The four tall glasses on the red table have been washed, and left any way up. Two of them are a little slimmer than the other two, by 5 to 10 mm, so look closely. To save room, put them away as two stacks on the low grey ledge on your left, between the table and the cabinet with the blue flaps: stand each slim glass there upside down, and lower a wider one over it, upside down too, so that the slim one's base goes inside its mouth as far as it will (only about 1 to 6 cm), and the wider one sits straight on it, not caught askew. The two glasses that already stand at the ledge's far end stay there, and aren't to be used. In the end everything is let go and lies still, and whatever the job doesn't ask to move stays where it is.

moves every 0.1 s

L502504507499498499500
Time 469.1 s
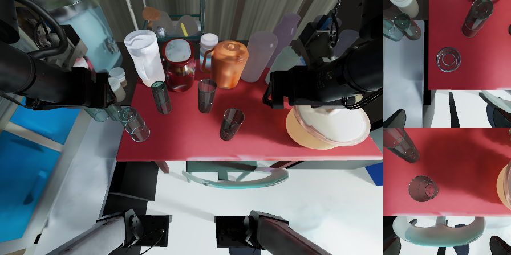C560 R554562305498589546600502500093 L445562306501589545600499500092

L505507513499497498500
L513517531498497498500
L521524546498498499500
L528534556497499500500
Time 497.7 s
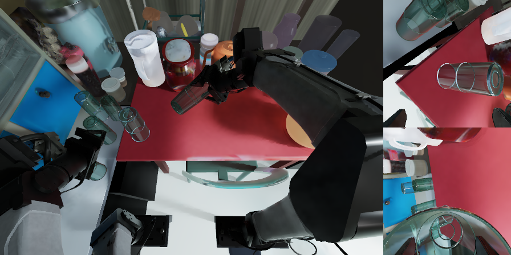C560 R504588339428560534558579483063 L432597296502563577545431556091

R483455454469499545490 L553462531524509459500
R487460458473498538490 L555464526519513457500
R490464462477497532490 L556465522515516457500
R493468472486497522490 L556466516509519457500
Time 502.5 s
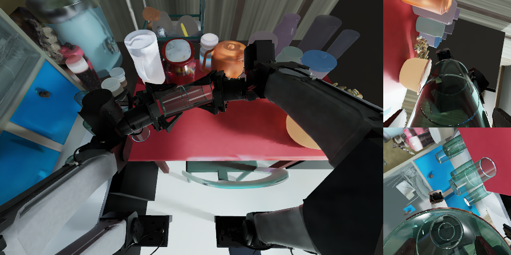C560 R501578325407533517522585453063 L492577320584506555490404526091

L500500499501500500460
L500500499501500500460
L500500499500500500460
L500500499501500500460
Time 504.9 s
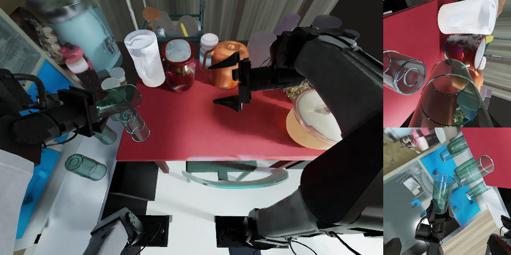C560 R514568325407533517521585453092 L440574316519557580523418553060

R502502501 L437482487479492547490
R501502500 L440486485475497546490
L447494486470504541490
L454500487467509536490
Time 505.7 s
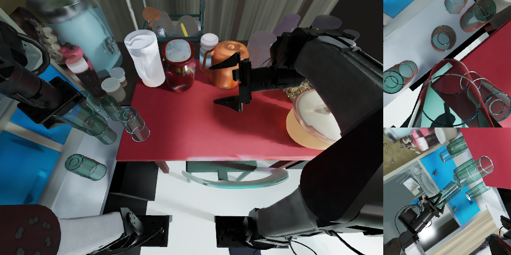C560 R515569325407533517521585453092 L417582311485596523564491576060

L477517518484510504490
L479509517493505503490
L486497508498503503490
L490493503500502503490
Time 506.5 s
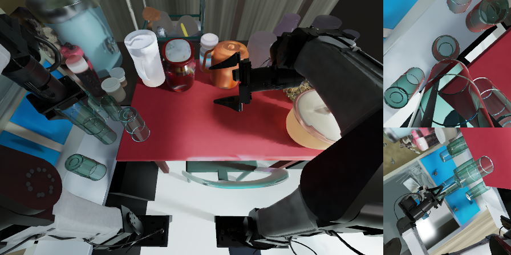C560 R515569325407533517521585453092 L412587317485598515570499572060

L496496498
L497498497
L498500497
L498500498
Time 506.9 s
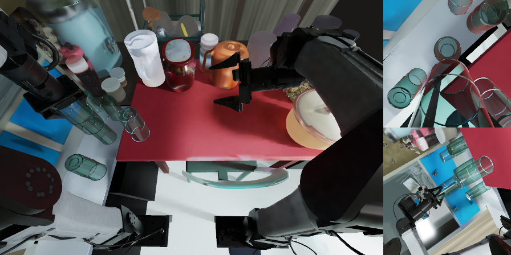C560 R515569325407533517521585453092 L412586317484598515570500571060

hold
hold
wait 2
L494503504499500501490
L488506508499500502490
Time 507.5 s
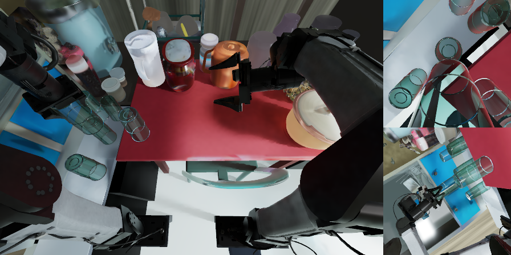C560 R515569325407533517521585452092 L410586317484598514570501571060

L486509510500500503490
L487510511501500503490
L490508510501501503490
L493509508
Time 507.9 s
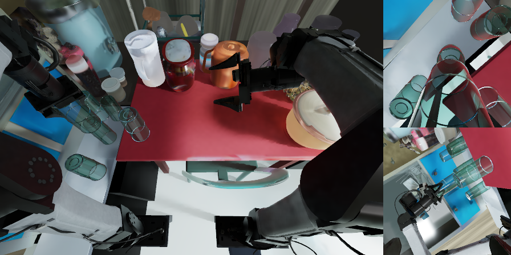C560 R515569325407533517521585452092 L407589320482597514570503571060

L495511506500504501490
L496511505501507501490
L498510503500511501490
L502512500498514499490
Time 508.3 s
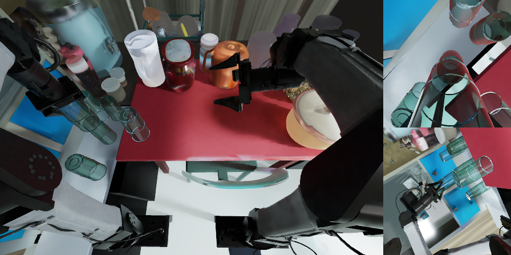C560 R515569325407533517521585452092 L405590322480597516573504568060

L504511500498517499490
L504510501498520498490
L504510501498522498490
L504509502499524498490
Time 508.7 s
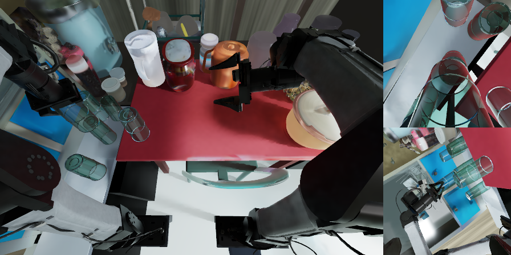C560 R515569325407533517521585452092 L403591322481597518585507553060

L504510503499524497490
L504510504499524497490
L505510505499524497490
L504510506499525497490
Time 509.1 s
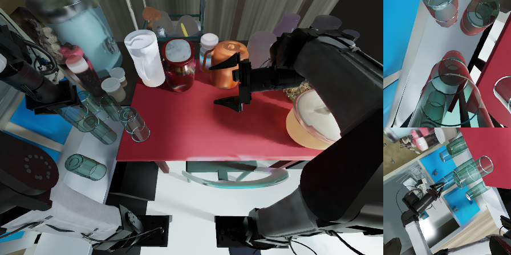C560 R515569325407533517521585452092 L403591322485597520594507533060

L503510507498524497490
L502511507497522496490
L501512506497519495490
L500514505497516495490
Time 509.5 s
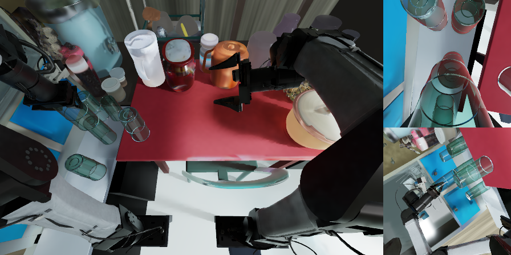C560 R515569325407533517521585452092 L402591324490597521599507516060

L499516504497512495490
L499518504496509495490
L500522504496507495490
L500525504496505495490
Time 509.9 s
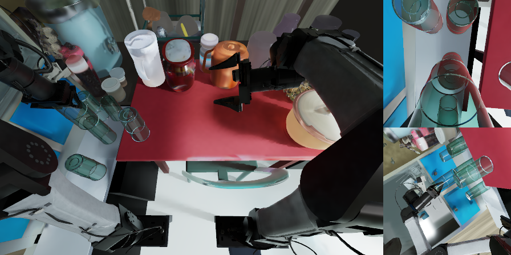C560 R515569325407533517521585452092 L401591325494597522600504506060

L500530503495503494490
L500534503494502494490
L501534502494501494490
L502534501493501494490
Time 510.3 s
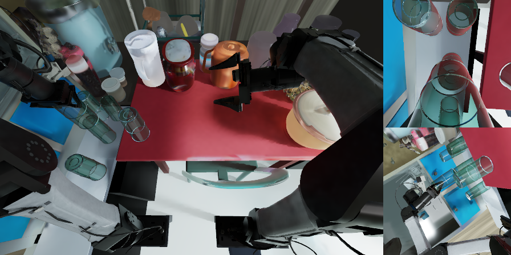C560 R515569325407533517521585452092 L400591326495597522600504504060

L502534500493501494490
L502534500493501494490
L503534499493501494490
L503534499493501494490
L503534499493501494490
L503534499493501495490
L503534499493501494490
L503534499493501494490
L503534499493501495490
L503534499493501495490
L503534499493501495490
L500500500500500500490
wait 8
L500497501
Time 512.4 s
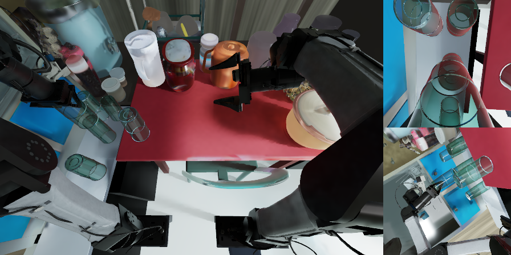C560 R515569325407533517521585452092 L400591326495597523600504504060

L500493501
L500489501
L501486501
L501488501
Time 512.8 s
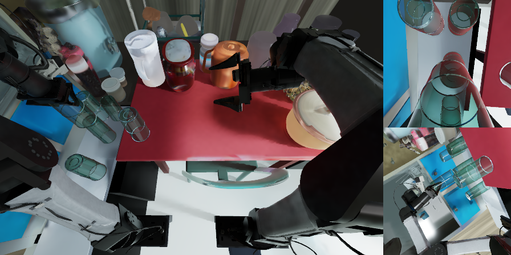C560 R515569325407533517521585452092 L399589326495597522600505504060

L501493501
L502497500
L502499500
L502498499
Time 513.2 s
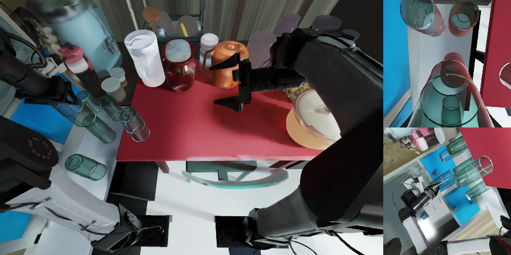C560 R515569325407533517521585452092 L399588326494597522600505504060

L502498500
L502498500
L501498501
L501498501
L501498501
L501499500
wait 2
L502498495500487499490
L502497490499473499490
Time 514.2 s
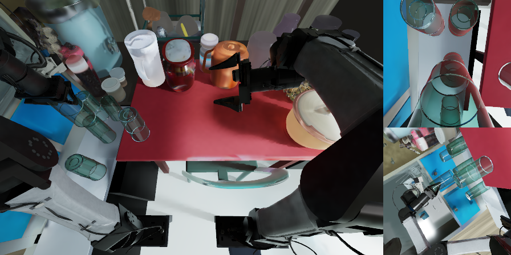C560 R515569325407533517521585452092 L399588326494597522600504509060

L510493481500459500490
L518490473500451501490
L528485470503450503490
L532484472506450504490
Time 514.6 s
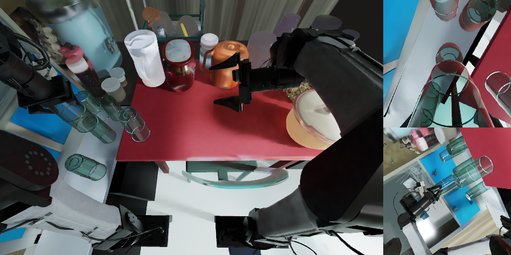C560 R515569325407533517521585452092 L404586320489598517590503543060

L528492477505462503490
L522500484504473503490
L505507496502482503490
L492510505500488503490
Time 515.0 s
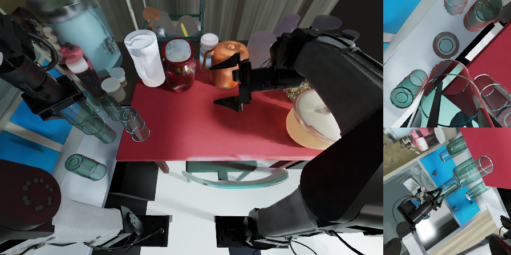C560 R515569325407533517521585452092 L413584316483597519574500568060

L489508505499492503490
L491508503498494503490
L493504502499496504490
L494501501500496504490
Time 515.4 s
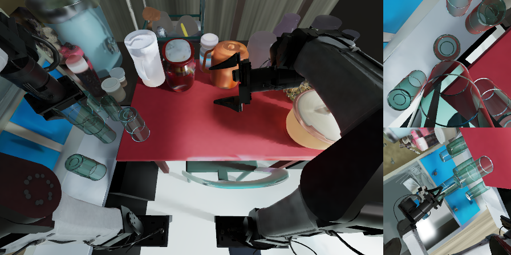C560 R515569325407533517521585452092 L412586317483597517572500570060

L494501501499497504490
L495501500499497504490
L495501500499497503490
L497502500
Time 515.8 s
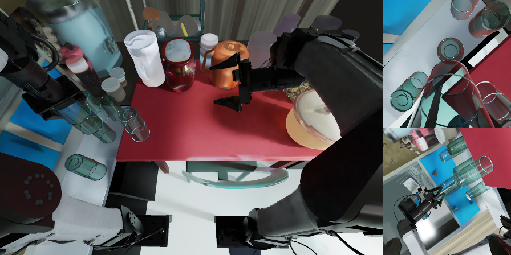C560 R515569325407533517521585452092 L410586317480596517570502572060

L499502500
L500502501
L501502501
L501502501
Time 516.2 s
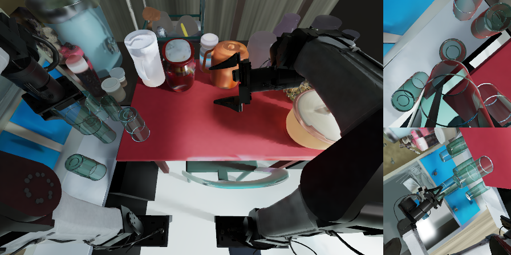C560 R515569325407533517521585452092 L410586317479596516569503573060

L502500500
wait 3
L496503506
L491506511500501500490
L488509515
L486508515
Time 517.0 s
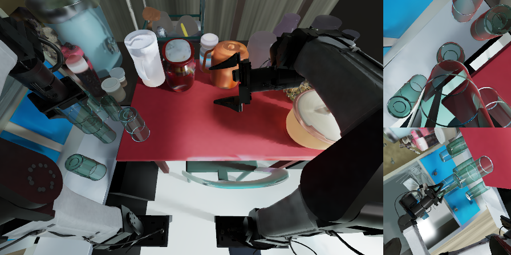C560 R515569325407533517521585452092 L408589320479597515569504572060

L488505512501502501490
L489503510501503501490
L492504507501506501490
L493505505500508501490
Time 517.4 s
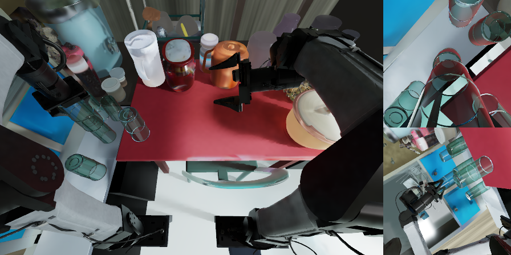C560 R515569325407533517521585452092 L406591324479596516571504570060

L495506502499511500490
L496508500498514499490
L496508500498518499490
L497508499498520498490
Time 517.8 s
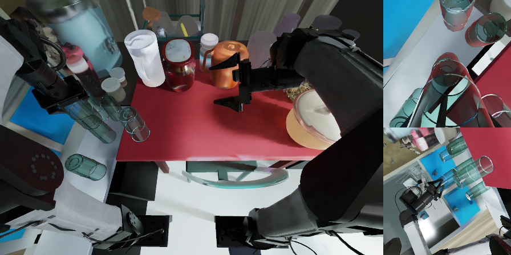C560 R515569325407533517521585452092 L405591325479596519579505561060

L498508498497522498490
L498509498497524498490
L498509499498525498490
L498508499498525498490
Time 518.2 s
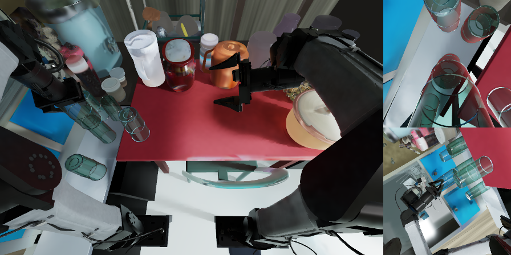C560 R515569325407533517521585452092 L404592325482596522590507543060

L498508499498524497490
L498509500498524497490
L497509502497524496490
L497509503497523495490
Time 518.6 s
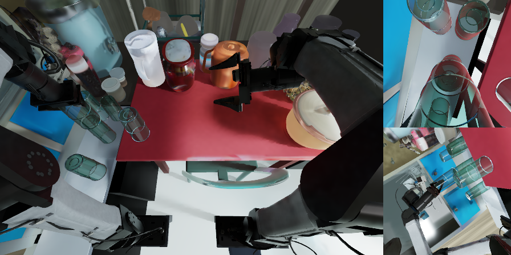C560 R515569325407533517521585452092 L403592326485596523596508526060

L497510502497520495490
L496503502499517495490
L496501502500513496490
L495502503500509496490
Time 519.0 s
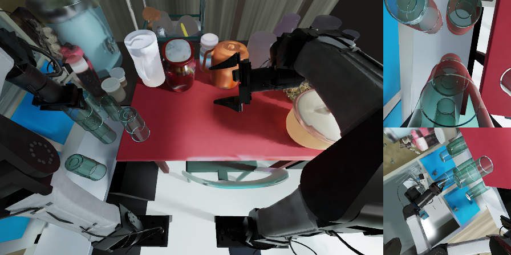C560 R515569325407533517521585452092 L402596326493598520599505509060

L495505503500507496490
L495508502499505495490
L496512502499504495490
L496516501499502495490
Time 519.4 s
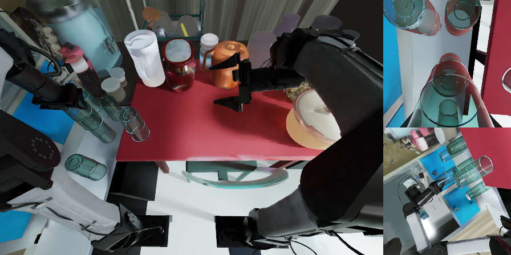C560 R515569325407533517521585452092 L401597328495598520600504505060

L497515499499502495490
L498512498499501496490
L498510497499501496490
L499510498499501496490
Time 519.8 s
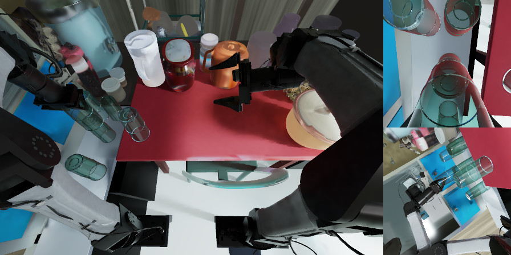C560 R515569325407533517521585452092 L401598328496598519600503504060

L498510498499501496490
L498509498499501496490
L499509498499501497490
L500509498
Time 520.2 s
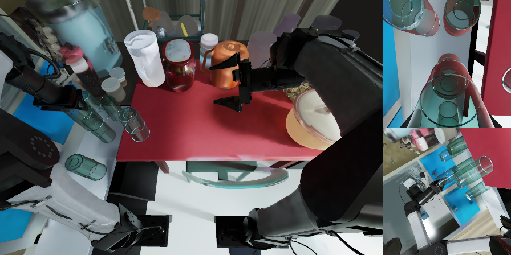C560 R515569325407533517521585452092 L400598328498598520600501504060

L500508499
L501508498
L501507498
L501507498
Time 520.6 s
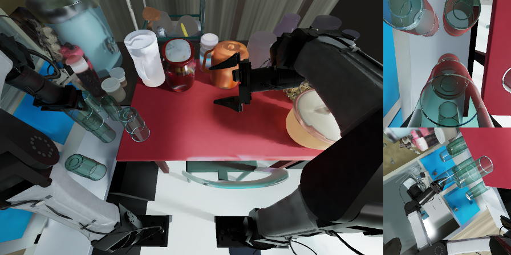C560 R515569325407533517521585452092 L400599328499598520600501503060

L501506498
L501506498
L501506498
L501506498
L501505498
L501505498
L501505498
L501505498
L501505498
L501505498
L501505498
L501504498
L501504498
L501504498
L501504498
L501504498
L501508498
L501512498
L501516498
L501519498
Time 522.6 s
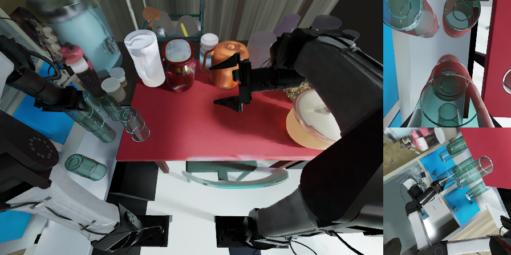C560 R515569325407533517521585452092 L400599328498598522600501503060

L501519498496500499490
L501519497496500499490
L501518497495500499490
L501518497495500498490
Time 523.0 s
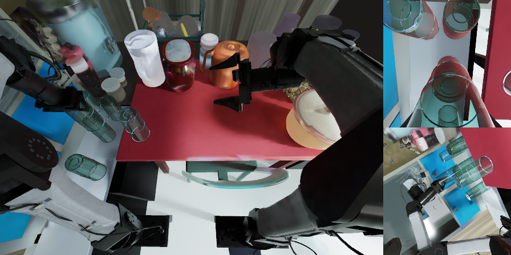C560 R515569325407533517521585452092 L400600328498597523600501503060

L501518497495500498490
L501517497495500499490
L501517497495500499490
L501517497495500499490
L501517497495500499490
L501517497495500499490
L501516497495500499490
L501516497495500499490
L501516497495500499490
L501516496495500499490
L501516496495500499490
L501515496495500499490
L501515497495500499490
L501515497495500499490
L501515496495500499490
L501515496495500499490
L501514497495500499490
L501514496495500499490
L501514497496500499490
L501514496496500499490
L501514496496500499490
L501514496495500499490
L501514496495500499490
L501513496495500499490
L501513496496500499490
L501513497496500499490
L501513496496500499490
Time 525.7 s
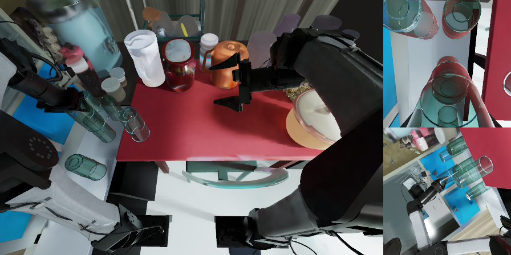C560 R515569325407533517521585452092 L400601328499597523600500503060

L501513496495500499490
L501513496495500500490
L501513496495500500490
L501513496496500499490
L501512496496500499490
L501512496496500499490
L501507497496500500533
L500501498495500500533
L500500498496500500526
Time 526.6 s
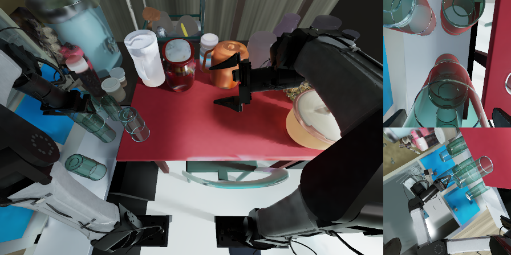C560 R515569325407533517521585452092 L400604328501598519600498503091

L500488500
L500482499
L500477498502500503500
L499465497504500504500
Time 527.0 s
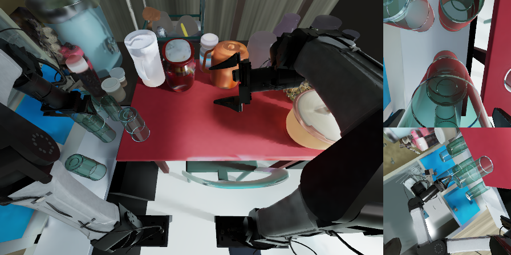C560 R515569325407533517521585452092 L401605326503599516600497503091

L499452496506501505500
L497441496508501507500
L496435495510500508500
L494430492510496508500
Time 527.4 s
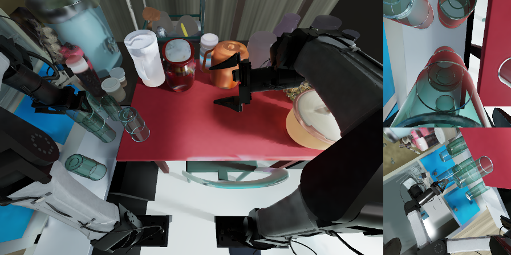C560 R515569325407533517521585452092 L401597325503599515600497503091

L494426489511491509500
L513431489509487508500
L534440488505484506500
L558455490502486504500
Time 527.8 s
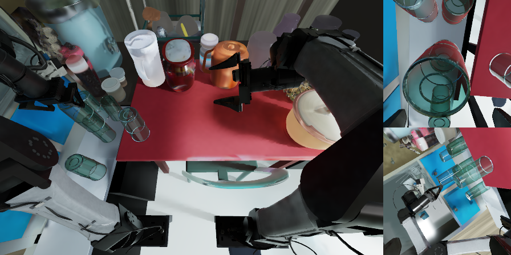C560 R515569325407533517521585452092 L403588321500599515599498511091

L575468496502489503500
L582484493502491502500
L580496491502492501500
L569504492504497502500
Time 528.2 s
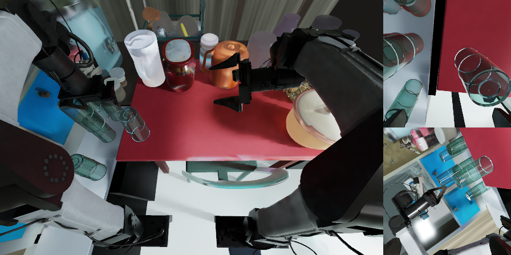C560 R515569325407533517521585452092 L433589322501599510599498512091

L561508492505501502500
L538505493506501503500
L519501495506499503500
L504490497507497503500
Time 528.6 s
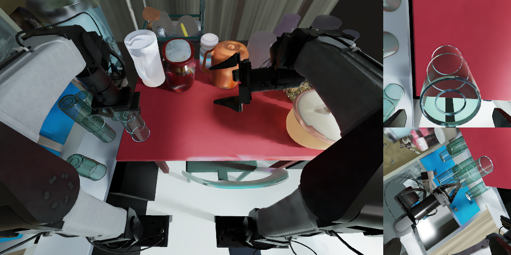C560 R515569325407533517521585452092 L445598321501600509600498508091

L501482497507497503500
L501477498507498503500
L502476498508498503500
L502476498508498502500
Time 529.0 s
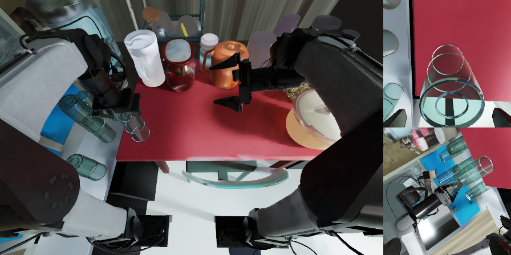C560 R515569325407533517521585452092 L445599321501600509600499509091

L502476498508498502500
L502479499506499502500
L501487500504499502500
L500493501
